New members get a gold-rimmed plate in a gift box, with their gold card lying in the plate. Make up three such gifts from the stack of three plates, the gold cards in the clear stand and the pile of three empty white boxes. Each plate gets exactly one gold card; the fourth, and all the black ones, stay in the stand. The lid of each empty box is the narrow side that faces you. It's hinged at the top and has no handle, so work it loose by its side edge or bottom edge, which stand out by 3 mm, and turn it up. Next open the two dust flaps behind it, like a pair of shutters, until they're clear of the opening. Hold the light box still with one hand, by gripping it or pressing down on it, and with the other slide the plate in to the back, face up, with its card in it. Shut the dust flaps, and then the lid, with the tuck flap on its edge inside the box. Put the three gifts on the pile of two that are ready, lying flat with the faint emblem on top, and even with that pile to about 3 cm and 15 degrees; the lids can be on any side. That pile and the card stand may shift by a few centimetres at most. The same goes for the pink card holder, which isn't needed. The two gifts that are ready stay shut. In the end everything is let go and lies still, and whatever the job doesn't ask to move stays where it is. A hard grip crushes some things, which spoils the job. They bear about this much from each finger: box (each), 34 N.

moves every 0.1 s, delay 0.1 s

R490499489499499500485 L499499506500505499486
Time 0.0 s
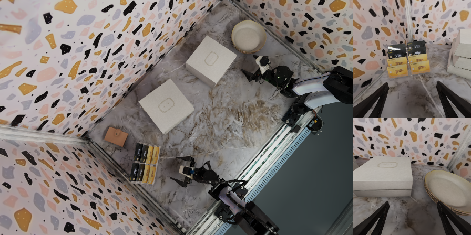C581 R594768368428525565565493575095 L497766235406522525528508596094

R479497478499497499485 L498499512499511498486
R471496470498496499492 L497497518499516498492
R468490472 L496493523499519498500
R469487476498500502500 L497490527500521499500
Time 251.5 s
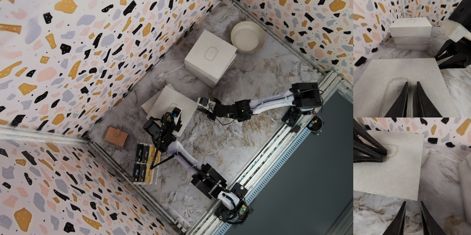C581 R531777312424559529535500594027 L506767305545539580587502451017

R500499501500501501494 L499514496493497499500
R500499501500501501494 L499514496493498499500
R500499501500501501494 L499514496493498499500
R500499501500501501494 L499514496493497499500
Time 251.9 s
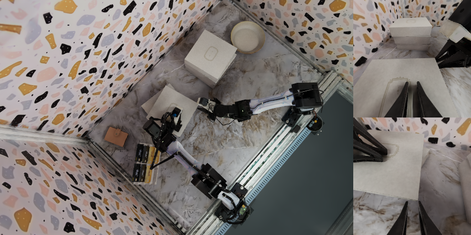C581 R531777312424559528535500594019 L505767305545539580587502451017

R500499501501501501495 L499514497493497499500
L499514497493498499500
L499514496493498499500
L499513497493498500500
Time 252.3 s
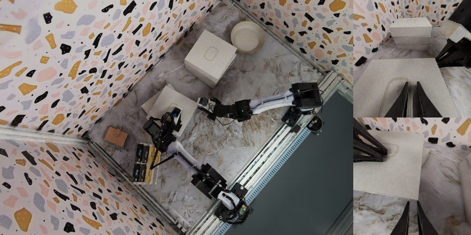C581 R531777312424559528535500594015 L505767305545539580587502451017

L499513497493498500500
R498501490496495500500 L499514497493498499500
R497504478491489499500 L499514496493498499500
R497504478491489499500 L499514496493498499500
R498505481492490499500 L499513497493498499500
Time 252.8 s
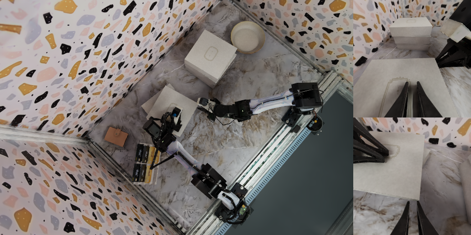C581 R530777311424559527534501594015 L505767305545539580587502451017

R499504482494491499500 L500513497493498499500
R499504482494492499500 L500514497494498499500
R499504482495492499500 L500514497494498500500
R499504482495492499500 L500514497494498500500
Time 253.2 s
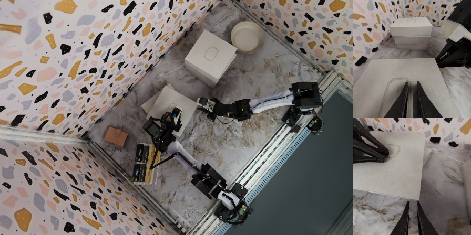C581 R530777311423559525533503594015 L505767305544540580587502451017

R500502483495492499500 L500514497493498499500
R500500485495493499500 L501514497493498499500
R502500484495493499500 L501514497493498499500
R505500484495493499500 L501514497494498499500
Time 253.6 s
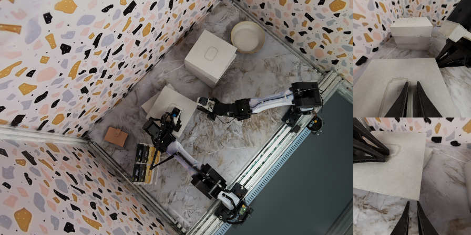C581 R530777311423560523532504595015 L505767305544540580587502451017

R507500483495492499500 L501513498494498499500
R509500483495492499500 L501514498494498500500
R511499482495492498500 L502514497493498499500
R511496482495492498500 L502514497493498499500
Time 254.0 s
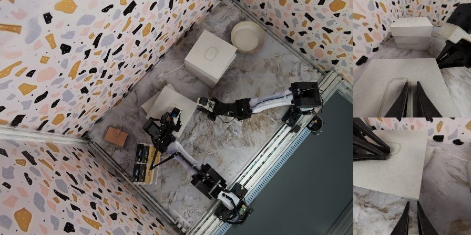C581 R531779310423560520529506595015 L505767305544539581587502451017

R512493484496493499500 L502514497493498499500
R512489490498496500500 L502514498493498500500
R512488494498497500500 L502514498494498500500
R512488495 L501514497494498500500
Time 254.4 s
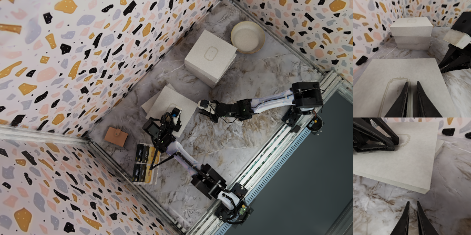C581 R532780306422562512523511597015 L505767305544539581587502451017

R510489496 L501514497493498499500
R509490498 L502514497493498499500
R509490503502502500500 L502514497493498499500
R510489508504505500500 L501514498493498500500
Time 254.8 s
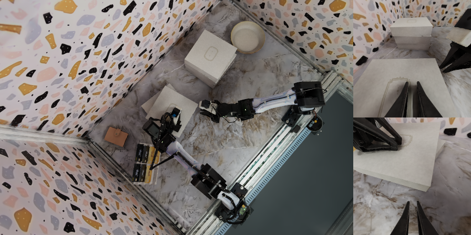C581 R533779305422562510522512597015 L505767305544539581587502451017

R511488512506506500500 L501514498493498500500
R510487514507507500500 L501513498493498500500
R511488514506507500500 L501513497493498500500
R511489514506508500500 L501514497493498499500
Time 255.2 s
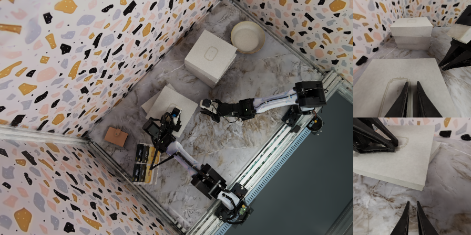C581 R534778307422560515526509596015 L505767305544539581587502451017

R512490514506508499500 L501513498493498499500
R511489515507508500500 L501514498493498500500
R511489512506506499500 L501514498493498500500
R511491509505505499500 L501514498493498500500
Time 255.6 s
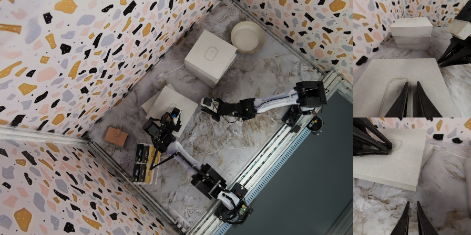C581 R535777310422559521530505595015 L505767305544539581587502451017

R510491507504504499500 L501514497493498499500
R509492506503503499500 L501514497493498499500
R509493504503503499500 L501513497493498499500
R509493504503502499500 L502514498493498500500
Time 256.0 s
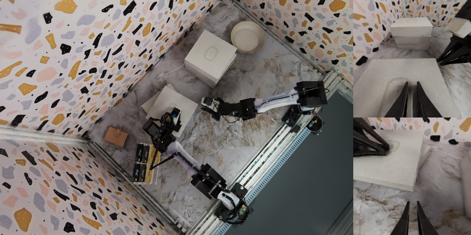C581 R535777311423559523532504595015 L505767305544539581587502451017

R508494503502502499500 L502514498493498499500
R506498502 L501514498493498499500
R505503502501501497500 L501513497493498500500
R504505501501500497500 L501513498493498500500
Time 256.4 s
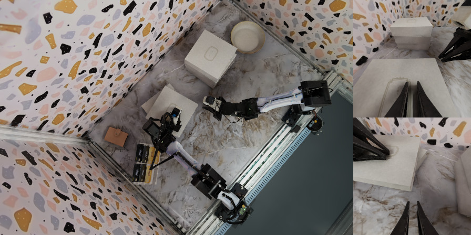C581 R537774312423558526533503594015 L505767305544539581587502451017

R502504500 L501514498493498500500
R501502499 L501514497493498499500
R500501499 L501514497493498499500
L501514498493498500500
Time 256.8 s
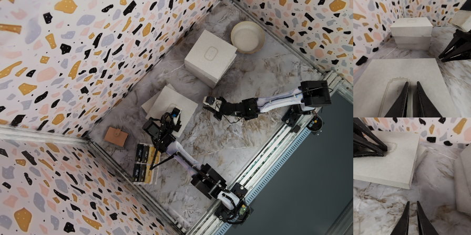C581 R538775312424559526533502594015 L505767305544539581587502451017

L501514498493498500500
L501514498493498499500
R493502500500501500513 L501514497493498499500
R488505499501501500513 L501513498493498500500
R488505499501501500508 L501514498493498500500
R485507499501502500500 L501514498493498499500
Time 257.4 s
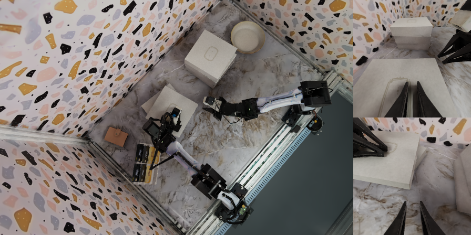C581 R536775312424559526534501594027 L505767305544539581587502451017

R485508499 L501513497493498500500
R484508500501502500500 L501513497493498500500
R487507500 L501513498493498499500
R491506500 L501513498493498500500
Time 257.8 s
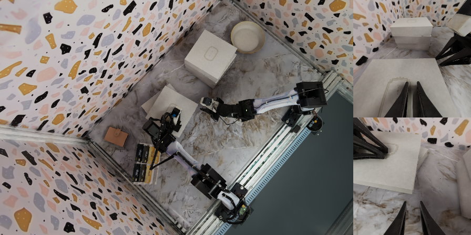C581 R534776312424559528535500594027 L505767305544539581587502451017

R493505500 L501513498493498500500
R493505500 L501513498493498499500
R493505500 L501514497493498499500
R493504501 L501514497493498500500
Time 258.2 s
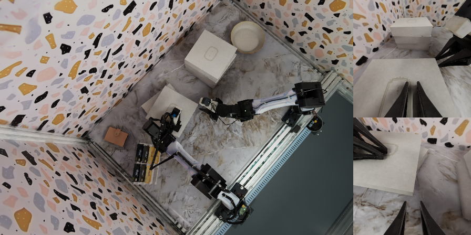C581 R532777312424559528535500594027 L505767305544539581587502451017

R493503503 L501513498493498500500
R493500504 L502514498493498499500
R493500505 L501514498493498499500
R495501504 L501513498493498500500
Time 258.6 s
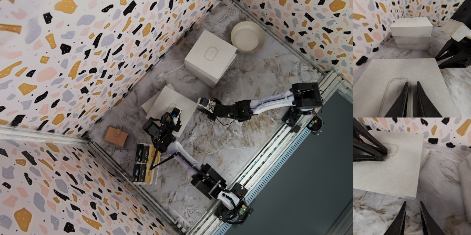C581 R530777311424558528535500594027 L505767305544539581587502451017

R497502503 L501513498493498500500
R499503503 L501513497493498500500
R499502503 L501514497493498500500
R499501503 L501514497493498499500
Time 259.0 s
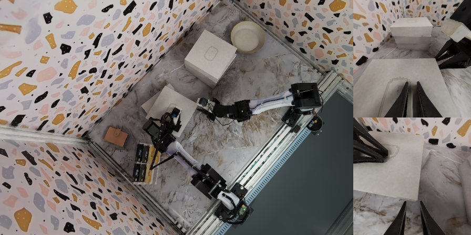C581 R530777311424558528535500594027 L505767305544539581587502451017

R499501504 L501514498493498499500
R500501503 L501514498493498499500
R500501503 L501514498493498500500
R500501503 L501513498493498500500
R500500502 L501513498493498500500
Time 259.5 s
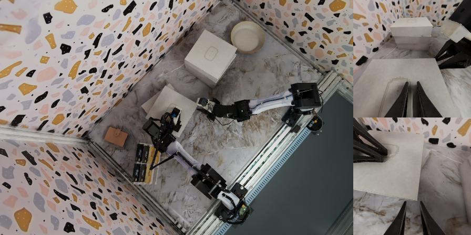C581 R530777312424559528535500594027 L505767305544539581587502451017

R499500502 L501513498493498500500
R499500502 L501513497493498500500
R499500502 L501513497493498500500
R499499502 L501514497493498500500
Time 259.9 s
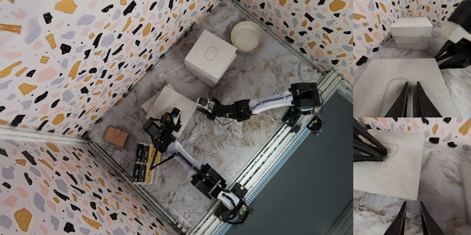C581 R530778312424559528534500594027 L505767305544539581587502451017

R499498502 L501514497493498499500
R499498502 L501514498493498499500
R499498502 L501514498493498499500
R499498501 L501514498493498500500
R500499501501501501495 L501513498493498500500
R501500502501501500495 L501514498493498500500
R501500502501501500494 L501513498493498499500
R501500502501501500494 L501514497493498499500
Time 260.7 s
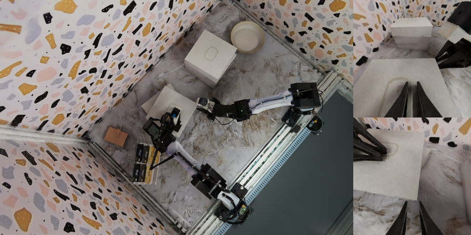C581 R530778312424559528534500594022 L505767305544539581587502451017

R501500501501501500494 L501514497493498499500
R501500501501501500494 L501514498493498499500
L502514498493498499500
L502513498493498499500
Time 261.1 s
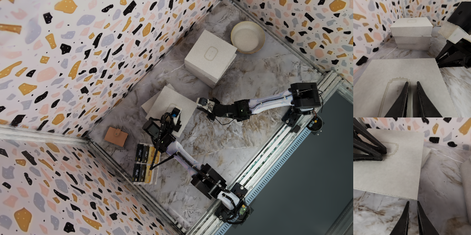C581 R530778312424559528534500594015 L505767305544539581587502451017

L502513497493498499500
L501514497493498499500
L501514497493498499500
L502514497493498499500
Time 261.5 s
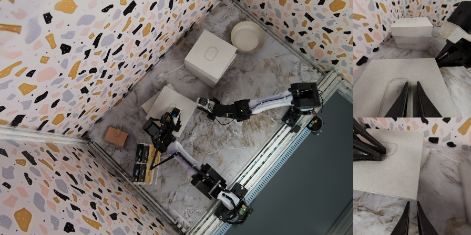C581 R530778312425559528535499594015 L505767305544539581587502451017

L502514498493498499500
L502514497493498499500
L502514497493498499500
L502514497493498499500
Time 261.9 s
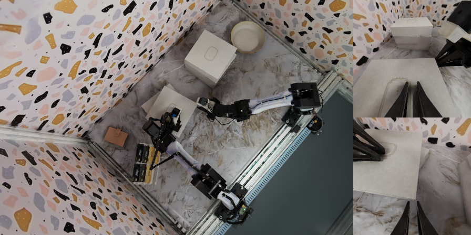C581 R530778312425559529536499593015 L505767305544539581587502451017

R499501496498498500500 L502514497493498499500
R499502493497496500500 L502514497493498499500
R498503484493492500500 L502514497493498499500
R497505476490488499500 L502514497493498499500
R497504477491488499500 L502514497493498499500
R498504481493490499500 L502514497493498499500
R499504483494492499500 L502514497493498499500
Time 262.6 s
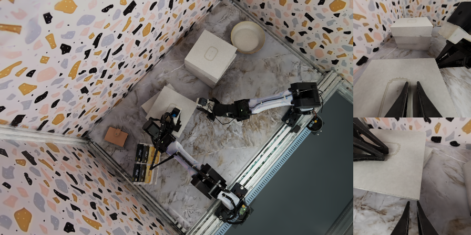C581 R529778311424560524532502595014 L505767305544539581587502451017

R499503483494492499500 L502514497493498499500
R499503483495493499500 L502514497493498499500
R499503483495493499500 L502514497493498499500
R500501483495493499500 L502514497493498499500
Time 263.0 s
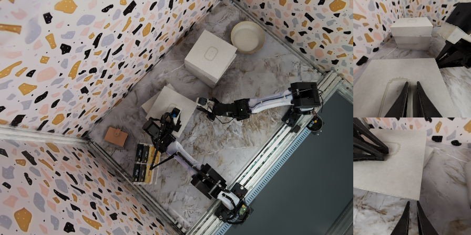C581 R529778311424560523532503595014 L505767305544539581587502451017

R500500485495493499500 L502514497493498499500
R502500484495493499500 L502514497493498499500
R504499484495493499500 L502514498493498499500
R506499483495492499500 L502514498493498499500
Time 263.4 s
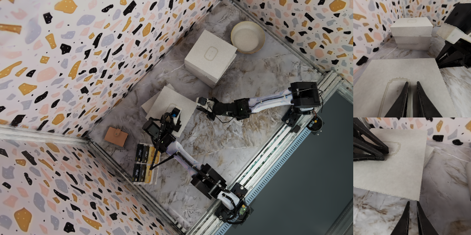C581 R529778311424561522531504595014 L505767305544539581587502451017

R508499482495492499500 L502514497493498499500
R510498481494492499500 L502513497493498499500
R510494482495492500500 L502514497493498499500
R509489487496495502500 L502514497493498499500
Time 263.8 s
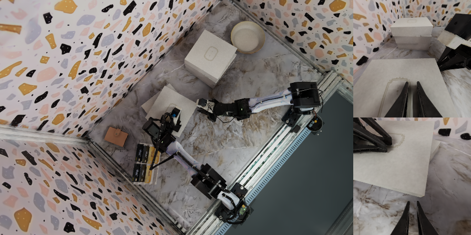C581 R531782307425564514525508597014 L505767305544539581587502451017

R509485492497497503500 L502514497493498499500
R508483494498497504500 L502514497493498499500
R508482495498498504500 L502514497493498499500
R505483496499498503500 L502514497493498499500
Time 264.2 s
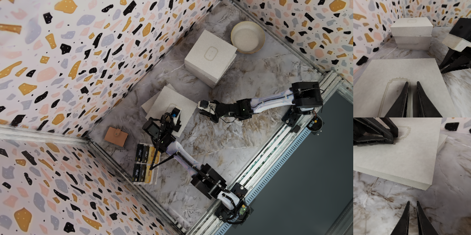C581 R534782305424565510522510597014 L505767305544539581587502451017

R503484497500499503500 L502514497493498499500
R504484503502502503500 L502514497493498499500
R506484509504505503500 L502514498493498499500
R507483512505506503500 L502514498493498499500
